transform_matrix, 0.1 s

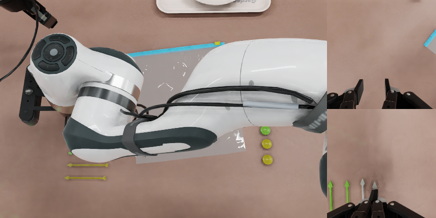R 288 227 24, 6 13 -99, 100 1 6, 2. L 496 307 126, 19 -17 -97, -65 -76 1, 40. Camera -1 0 865, 35 3 -94, 3 -100 -2
right matrix: -0.014 0.998 0.061 0.288 0.992 0.007 0.126 0.227 0.126 0.062 -0.990 0.024; gripper: 0.002
left matrix: 0.733 -0.653 0.192 0.496 -0.630 -0.758 -0.172 0.307 0.257 0.005 -0.966 0.126; gripper: 0.040

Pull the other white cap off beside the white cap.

right matrix: -0.020 0.999 0.049 0.293 0.992 0.014 0.122 0.228 0.121 0.051 -0.991 0.017; gripper: 0.000
left matrix: 0.733 -0.653 0.192 0.496 -0.630 -0.757 -0.171 0.307 0.257 0.004 -0.966 0.126
